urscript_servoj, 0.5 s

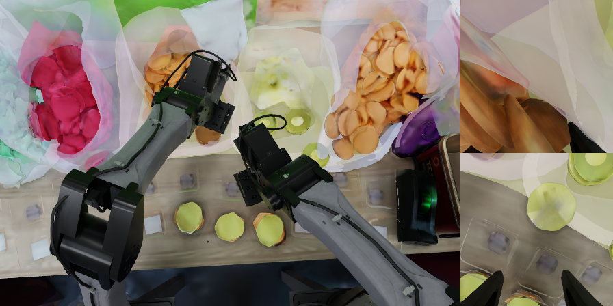R joints 30 89 60 -46 3 10, 278 -73 73, 23 9 -97, 33 -94 -1, 63. L joints -24 124 91 -33 3 4, 462 25 24, 36 -20 -91, -48 -88 0, 71. Camera 149 -6 761, 27 -1 -96, -5 -100 -1
servoj([0.5254, 1.5552, 1.0506, -0.8079, 0.0546, 0.1824]) # right
rq_move(80) # right
servoj([-0.4106, 2.1685, 1.5962, -0.5698, 0.0470, 0.0716]) # left
rq_move(59) # left

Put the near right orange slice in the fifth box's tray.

servoj([0.3492, 1.6515, 1.1754, -0.8116, 0.0490, 0.1224]) # right
rq_move(63) # right
rq_move(57) # left
